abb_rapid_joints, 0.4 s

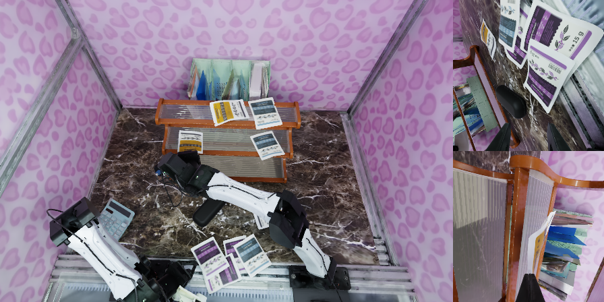R joints 64 127 116 -36 45 -56, 357 148 206, 84 12 -53, 51 12 85, 0. L joints -133 60 32 -62 -48 0, 2 123 105, 55 -49 -67, -50 45 -74, 36. Camera -97 1 973, 52 2 -85, 4 -100 -1
T_ROB_R: MoveAbsJ [63.8,127.0,116.0,-35.8,44.6,-56.1], vmax, fine, tool0;
T_ROB_R: g_MoveTo 0.0;
T_ROB_L: MoveAbsJ [-133.3,60.4,32.2,-61.6,-48.3,-0.2], vmax, fine, tool0;
T_ROB_L: g_MoveTo 36.0;

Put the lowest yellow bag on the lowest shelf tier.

T_ROB_R: MoveAbsJ [62.2,128.7,118.0,-32.9,43.0,-58.0], vmax, fine, tool0;
